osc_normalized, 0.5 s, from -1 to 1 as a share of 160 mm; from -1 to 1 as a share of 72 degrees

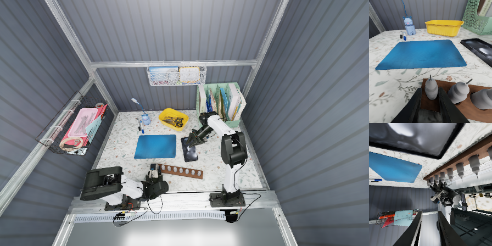R 290 -94 164, -33 71 -63, -91 -41 2, 27. L 192 125 34, 94 0 -35, -2 -100 -4, 33. Camera -130 -60 892, 63 -1 -77, -3 -100 -1

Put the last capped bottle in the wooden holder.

[0.000, 0.000, 0.000, 0.000, 0.000, 0.000, 0.40, -0.143, 0.030, 0.088, -0.066, -0.013, -0.087, 0.29]
